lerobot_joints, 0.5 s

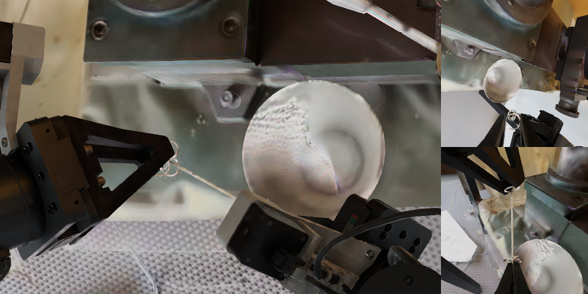R joints 41 59 7 33 -17 -7, 191 13 123, 47 82 -32, 87 -50 0, 2. L joints -20 56 47 -44 23 -49, 227 85 185, 39 -54 -75, 23 -73 65, 18. Camera 151 -200 722, 14 39 -91, 6 -92 -39
{"right_j1.pos": 41.4, "right_j2.pos": 59.2, "right_j3.pos": 7.4, "right_j4.pos": 32.7, "right_j5.pos": -17.1, "right_j6.pos": -6.6, "right_grip.pos": 2, "left_j1.pos": -19.5, "left_j2.pos": 56.2, "left_j3.pos": 47.1, "left_j4.pos": -43.9, "left_j5.pos": 23.1, "left_j6.pos": -48.7, "left_grip.pos": 20}

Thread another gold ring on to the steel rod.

{"right_j1.pos": 41.4, "right_j2.pos": 59.2, "right_j3.pos": 7.4, "right_j4.pos": 32.7, "right_j5.pos": -17.1, "right_j6.pos": -6.6, "right_grip.pos": 0, "left_j1.pos": -26.2, "left_j2.pos": 62.1, "left_j3.pos": 47.2, "left_j4.pos": -44.2, "left_j5.pos": 22.7, "left_j6.pos": -49.0, "left_grip.pos": 18}
